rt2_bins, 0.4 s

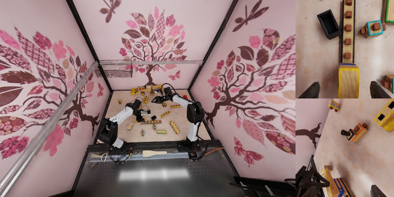R 403 -12 162, 7 86 -50, 41 -48 -77, 68. L 246 101 104, 2 -49 -87, -100 -4 0, 64. Camera -140 80 871, 64 -3 -77, -4 -100 0

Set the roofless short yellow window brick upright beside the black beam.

0 128 128 128 128 128 128 70 185 152 134 125 103 190 79
